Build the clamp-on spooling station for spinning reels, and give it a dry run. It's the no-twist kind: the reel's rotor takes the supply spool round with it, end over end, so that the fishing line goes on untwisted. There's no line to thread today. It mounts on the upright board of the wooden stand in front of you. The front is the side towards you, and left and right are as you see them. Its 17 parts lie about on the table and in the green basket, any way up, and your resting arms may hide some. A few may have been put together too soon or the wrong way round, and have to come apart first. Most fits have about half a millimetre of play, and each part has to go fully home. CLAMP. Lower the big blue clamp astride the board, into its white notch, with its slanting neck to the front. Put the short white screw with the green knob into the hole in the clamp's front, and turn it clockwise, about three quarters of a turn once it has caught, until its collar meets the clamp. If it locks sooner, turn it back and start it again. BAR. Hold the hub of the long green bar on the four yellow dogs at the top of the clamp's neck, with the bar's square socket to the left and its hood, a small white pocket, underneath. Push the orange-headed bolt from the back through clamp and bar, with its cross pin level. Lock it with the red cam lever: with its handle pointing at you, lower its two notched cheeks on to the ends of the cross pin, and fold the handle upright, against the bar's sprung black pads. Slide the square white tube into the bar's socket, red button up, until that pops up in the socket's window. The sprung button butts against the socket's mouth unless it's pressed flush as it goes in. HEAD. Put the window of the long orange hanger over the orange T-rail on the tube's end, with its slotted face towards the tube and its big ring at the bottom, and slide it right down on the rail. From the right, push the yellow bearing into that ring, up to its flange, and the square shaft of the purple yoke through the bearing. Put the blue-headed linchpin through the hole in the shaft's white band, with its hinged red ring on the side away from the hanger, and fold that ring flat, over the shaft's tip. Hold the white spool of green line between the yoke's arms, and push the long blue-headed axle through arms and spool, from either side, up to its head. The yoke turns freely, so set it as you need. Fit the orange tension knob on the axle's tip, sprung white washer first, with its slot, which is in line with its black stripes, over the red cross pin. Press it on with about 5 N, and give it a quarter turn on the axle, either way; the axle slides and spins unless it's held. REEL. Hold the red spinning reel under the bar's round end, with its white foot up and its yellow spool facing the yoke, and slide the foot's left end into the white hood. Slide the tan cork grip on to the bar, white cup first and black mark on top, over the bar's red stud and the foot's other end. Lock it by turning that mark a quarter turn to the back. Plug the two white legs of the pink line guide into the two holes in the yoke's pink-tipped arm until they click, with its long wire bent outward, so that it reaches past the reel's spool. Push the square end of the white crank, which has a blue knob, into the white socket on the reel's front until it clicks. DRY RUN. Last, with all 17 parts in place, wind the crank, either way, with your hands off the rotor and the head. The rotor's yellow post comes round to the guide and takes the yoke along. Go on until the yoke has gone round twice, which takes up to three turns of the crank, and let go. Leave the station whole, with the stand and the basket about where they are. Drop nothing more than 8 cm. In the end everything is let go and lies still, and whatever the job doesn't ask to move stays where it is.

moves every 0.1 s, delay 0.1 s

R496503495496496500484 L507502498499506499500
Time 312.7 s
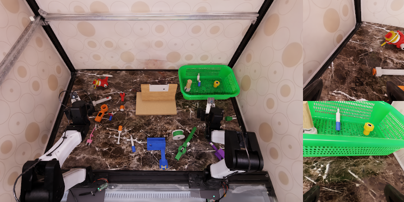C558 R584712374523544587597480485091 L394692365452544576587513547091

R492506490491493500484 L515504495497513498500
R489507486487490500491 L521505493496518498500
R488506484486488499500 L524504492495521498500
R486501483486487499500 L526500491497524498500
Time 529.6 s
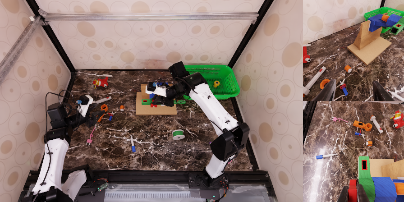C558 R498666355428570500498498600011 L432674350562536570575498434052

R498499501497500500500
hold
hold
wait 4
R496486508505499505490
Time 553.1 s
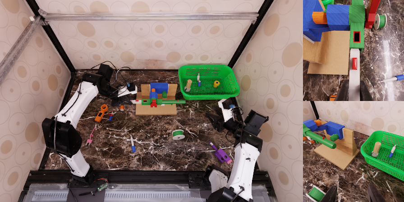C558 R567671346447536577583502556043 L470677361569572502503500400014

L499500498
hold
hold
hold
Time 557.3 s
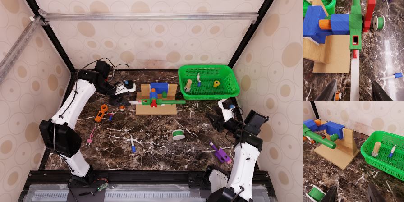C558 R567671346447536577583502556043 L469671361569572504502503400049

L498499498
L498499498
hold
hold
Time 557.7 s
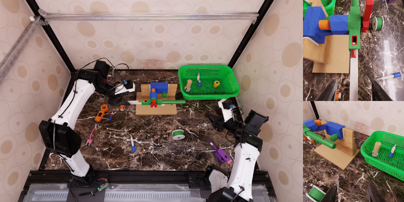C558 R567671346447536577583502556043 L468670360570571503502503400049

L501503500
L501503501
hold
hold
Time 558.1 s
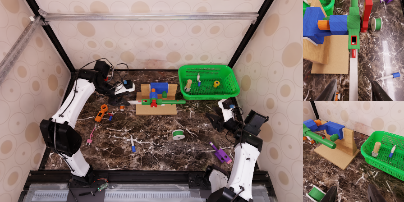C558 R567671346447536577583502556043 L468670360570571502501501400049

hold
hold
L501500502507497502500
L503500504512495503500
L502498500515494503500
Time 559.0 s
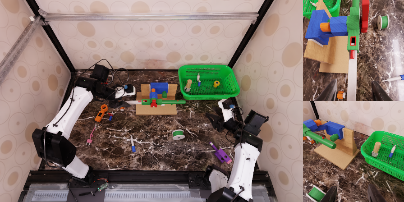C558 R567671346447536577583502556043 L469670358569571515505516401049

L497486500522489503500
L497483497525488503500
L497480495528488503500
L498478496530489503500
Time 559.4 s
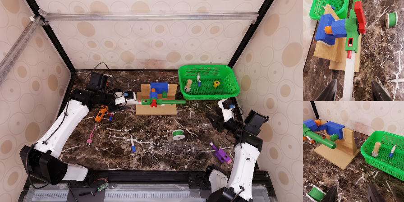C558 R567671346447536577583502556043 L469668354566569531509534406049

L499476499532489503500
L499480504529489502500
L498484508525490501500
L497486511522490500500
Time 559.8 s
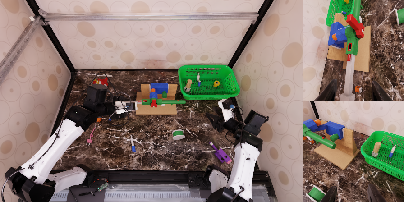C558 R567671346447536577583502556043 L470664348562560550511557418049

L497486511520491500500
L499487507524492500500
L499487506528493500500
L499490506530493501500
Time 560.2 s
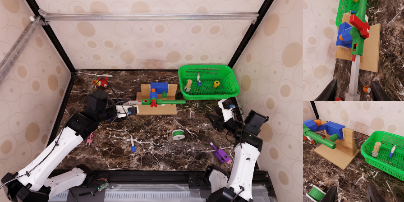C558 R567671346447536577583502556043 L470664348559553561512569428049

L499489510531492500500
L499489513531492500500
L498489513530492500500
L498488513528492500500
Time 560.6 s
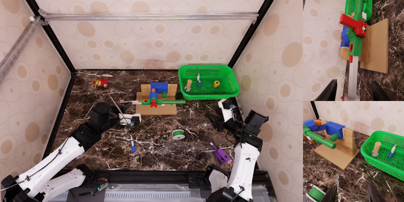C558 R567671346447536577583502556043 L472670348556540572508584447049

L498488511527493499500
L498487510525493499500
L498488509523493499500
L498487508522494498500
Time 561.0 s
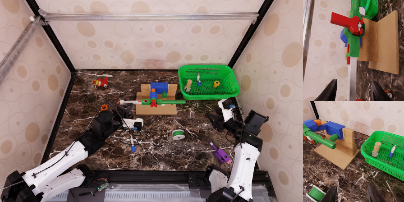C558 R567671346447536577583502556043 L473673349555530578505592461049

L497489508520494498500
L496490507519494498500
L497488506518494497500
L497488504518494497500
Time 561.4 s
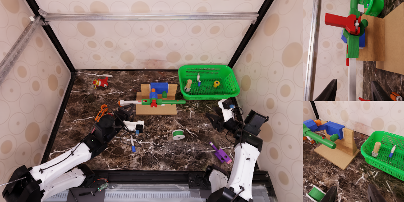C558 R567671346447536577583502556043 L474675350553521582503596473049

L496488504517494497500
L495487503516494497500
L494486503515494496500
L494486502515495496500
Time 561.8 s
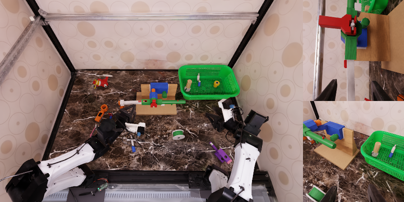C558 R567671346447536577583502556043 L475677351552514584501599484049

L494488502514495496500
L494490502512495497500
L494491501510495497500
L494492500509495497500
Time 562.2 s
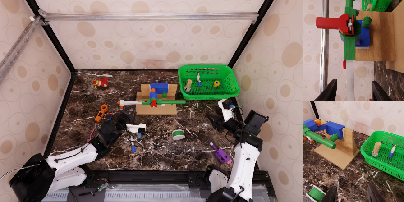C558 R567671346447536577583502556043 L475678351552508585499600491049

L494493500508496496500
L494494502507496497500
L495492504507496497500
L495490503507496496500
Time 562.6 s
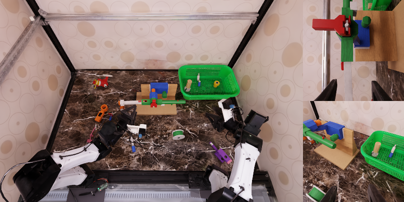C558 R567671346447536577583502556043 L475679352552506585497600495049

L494490502506496496500
L493488501506496495500
L492488500505496495500
L492490500504496496500
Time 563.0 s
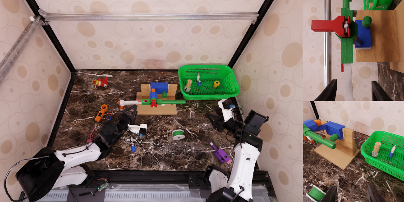C558 R567671346447536577583502556043 L476679352552504585497600497049

L492491500503496496500
L493492500503496496500
L495492500503497497500
L496493500502498497500
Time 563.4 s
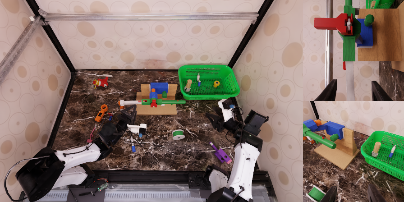C558 R567671346447536577583502556043 L475678352550501586499600499049

L498495500
L499498499
L500500499
hold
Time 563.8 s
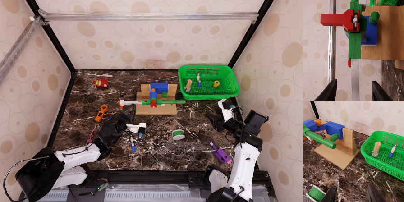C558 R567671346447536577583502556043 L474677353549499587501600501049

hold
hold
hold
hold
hold
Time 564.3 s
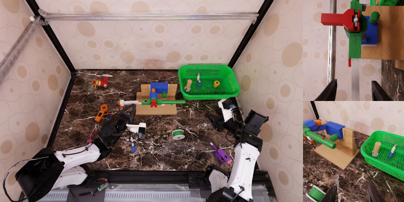C558 R567671346447536577583502556043 L474677352549499587501600501049

hold
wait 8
L503489506504501496500
L506478513507502491500
L508484517506502492500
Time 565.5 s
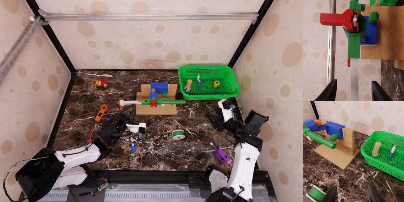C558 R567671346447536577583502556043 L474677353549498587502600501049

L509489518505501493500
L509491513504501495500
L508490512504501496500
L507487512504501496500
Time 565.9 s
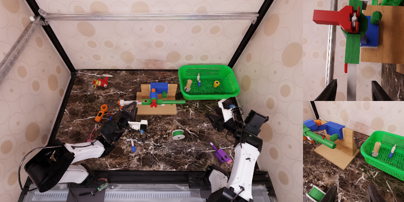C558 R567671346447536577583502556043 L476678357549496587505600501049

L507486513504501496500
L507491511503500498500
L506495509502500499500
L506499508501500500500
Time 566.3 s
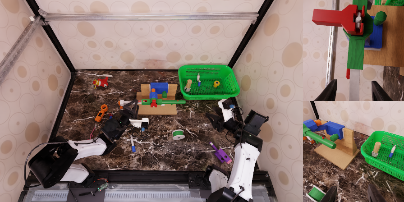C558 R567671346447536577583502556043 L477677359549495587506600503049

L506499507
L505497506
L504495505
L503492505
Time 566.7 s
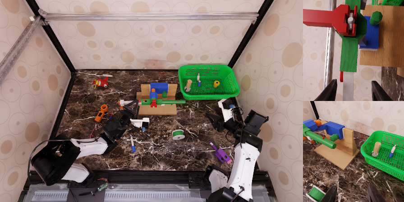C558 R567671346447536577583502556043 L478679360549497587505600501049

L503492505
L503492505
L503492505
L502493504
L501496502
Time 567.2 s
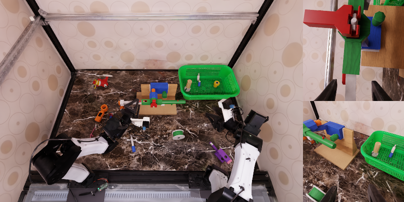C558 R567671346447536577583502556043 L479677361549495587506600502049

L501498501
hold
hold
hold
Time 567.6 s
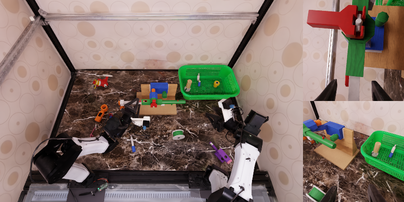C558 R567671346447536577583502556043 L479677361549494587507600503049

L500501500500500501460
L500501500500500501460
L500501500500500501472
L500500500500500501487
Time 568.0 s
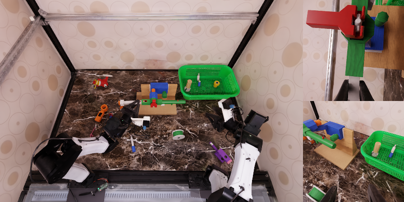C558 R567671346447536577583502556043 L479677361549494587506600504014

L500501500500500501488
L500501500500500501488
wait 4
L502503499498500502506
L504505498496499504500
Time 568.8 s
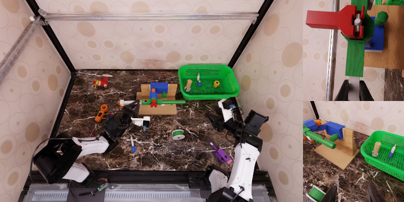C558 R567671346447536577583502556043 L479677361549494587505600504014

L504505498496499504500
L505504499497499505500
L506502499497499504500
L505501499498499503500
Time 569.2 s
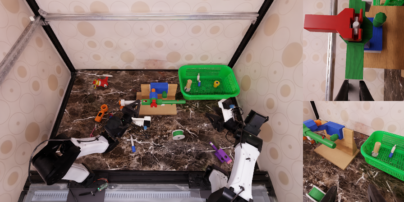C558 R567671346447536577583502556043 L480677361549496587503600503014

L503500500
hold
hold
hold
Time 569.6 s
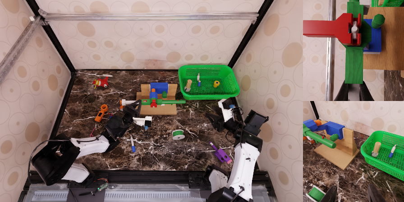C558 R567671346447536577583502556043 L481677361550498587501600502014

hold
hold
hold
hold
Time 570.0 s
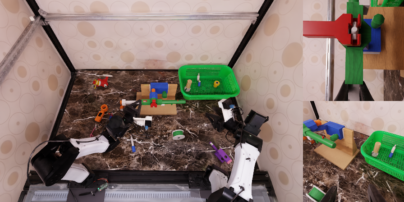C558 R567671346447536577583502556043 L481677361549499587500600501014

hold
hold
L500500500500500499540
L500500500500500499540
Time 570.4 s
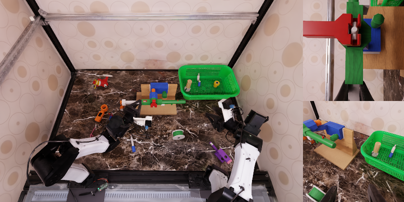C558 R567671346447536577583502556043 L481677361549499587500600501031

L500500500500501499524
hold
hold
L501499499
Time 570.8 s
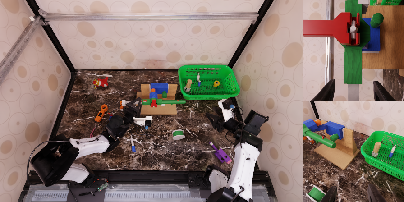C558 R567671346447536577583502556043 L481677361548499588500600501054

hold
hold
hold
hold
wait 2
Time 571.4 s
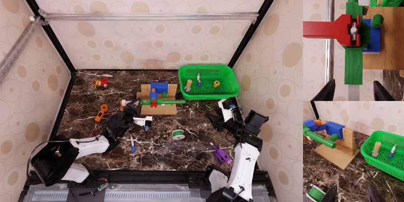C558 R567671346447536577583502556043 L481677361549499587501600501054

L494500499
L490501500
L487501499
L487501498
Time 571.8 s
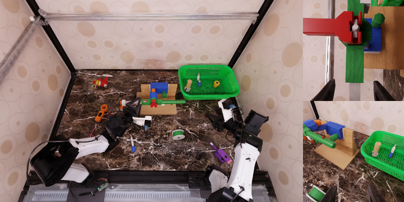C558 R567671346447536577583502556043 L480677362549499587501600501054

L489501497501501501500
L490502497
L489502497
L492501497
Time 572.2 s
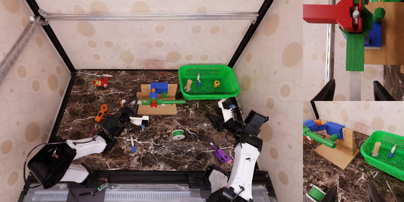C558 R567671346447536577583502556043 L477677362549498587501600501054

L495500497
L497502497
L498503498
L497503498
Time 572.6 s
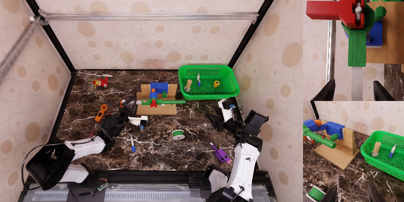C558 R567671346447536577583502556043 L476676362550498587502600502054

L497503498
L497503498
L498502499
hold
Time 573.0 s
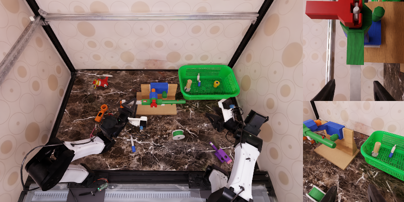C558 R567671346447536577583502556043 L475677361550498587501600501054

hold
hold
L500500500500500501495
L500500500500500500495
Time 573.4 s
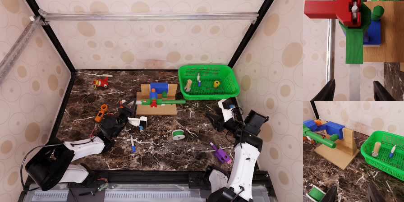C558 R567671346447536577583502556043 L475677361550498587500600502053

L500500500500500500492
L500501500499500500492
L500501500499500500492
L500501500499500500492
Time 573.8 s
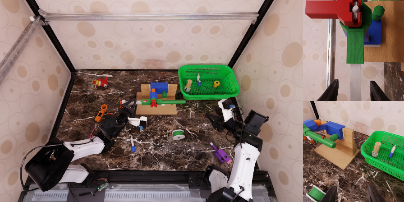C558 R567671346447536577583502556043 L475676361550498587500600502043

L500502500499500500492
L500502500499500500492
L500501500500500500492
L500501500500500500492
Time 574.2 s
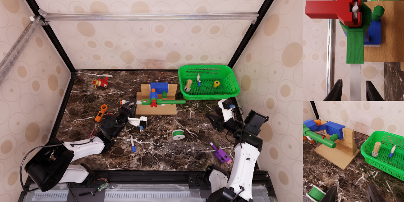C558 R567671346447536577583502556043 L475676361550498587500600502031

L500501500500500500492
L500501500500500500492
L500501500500500500492
L500501500500500500492
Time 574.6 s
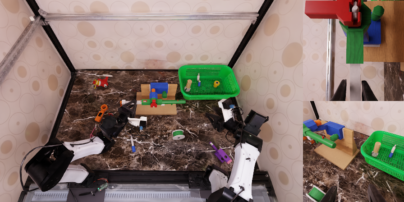C558 R567671346447536577583502556043 L475677361550498587500600502018

L500500501500500500493
L501499501500500500494
L501500501500500500494
L501500501500500500495
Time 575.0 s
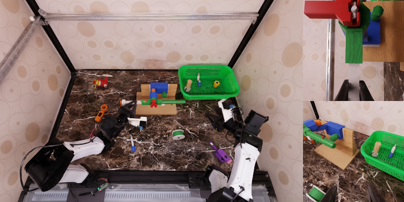C558 R567671346447536577583502556043 L475677361550498587500600502014

L501500501500500500506
hold
hold
hold
